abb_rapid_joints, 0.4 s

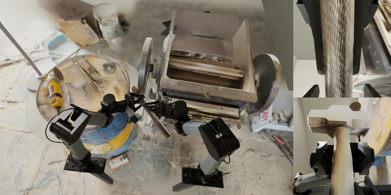R joints 32 100 36 61 -45 89, 289 18 183, 21 98 -3, -1 -2 -100, 27. L joints -24 97 31 64 41 89, 327 41 178, 42 -91 -2, -4 1 -100, 61. Camera -148 -12 988, 52 3 -85, 10 -99 2
T_ROB_R: MoveAbsJ [32.5,99.5,36.4,61.2,-45.4,89.2], vmax, fine, tool0;
T_ROB_R: g_MoveTo 27.5;
T_ROB_L: MoveAbsJ [-24.3,97.1,31.2,64.3,40.9,89.1], vmax, fine, tool0;
T_ROB_L: g_MoveTo 60.9;

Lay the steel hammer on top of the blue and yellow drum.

T_ROB_R: MoveAbsJ [32.2,99.6,36.6,61.5,-45.9,89.2], vmax, fine, tool0;
T_ROB_R: g_MoveTo 0.0;
T_ROB_L: MoveAbsJ [-24.4,96.8,31.0,64.4,40.6,89.0], vmax, fine, tool0;
T_ROB_L: g_MoveTo 60.3;
